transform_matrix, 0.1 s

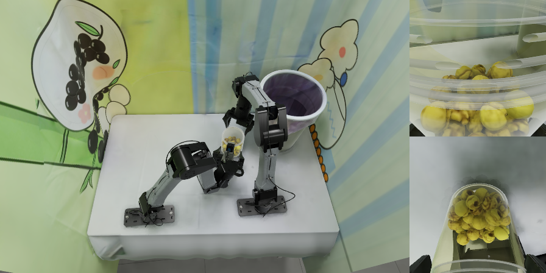R 313 -164 117, -21 14 -97, -54 -84 -1, 85. L 258 -135 32, 91 -35 -23, -36 -93 1, 92. Camera -336 36 1052, 56 -5 -83, -9 -100 0
right matrix: 0.814 -0.540 -0.212 0.313 -0.521 -0.841 0.143 -0.164 -0.256 -0.006 -0.967 0.117; gripper: 0.085
left matrix: 0.215 -0.359 0.908 0.258 -0.077 -0.933 -0.350 -0.135 0.974 0.005 -0.228 0.032; gripper: 0.092

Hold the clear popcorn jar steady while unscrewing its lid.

right matrix: 0.802 -0.556 -0.217 0.314 -0.537 -0.831 0.145 -0.164 -0.261 0.000 -0.965 0.114; gripper: 0.092
left matrix: 0.212 -0.357 0.910 0.258 -0.066 -0.934 -0.351 -0.136 0.975 0.015 -0.222 0.034
